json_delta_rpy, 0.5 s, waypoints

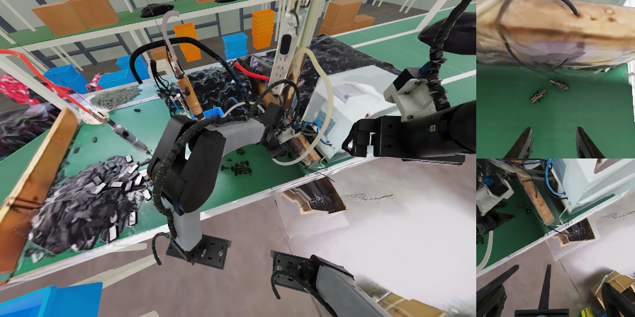R 270 -224 302, 46 -1 -89, 1 -100 2, 93. L 411 -78 63, 27 -49 -83, -85 -52 3, 43. Camera 56 1 550, 50 17 -85, 19 -98 -8

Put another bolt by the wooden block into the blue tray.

{"right": {"position": {"x": -0.1, "y": 0.1, "z": 0.0}}, "left": {"position": {"x": 11.8, "y": -31.0, "z": -20.8}, "rotation": {"roll": -3.5, "pitch": -3.5, "yaw": -4.6}, "grip": 0.47}}
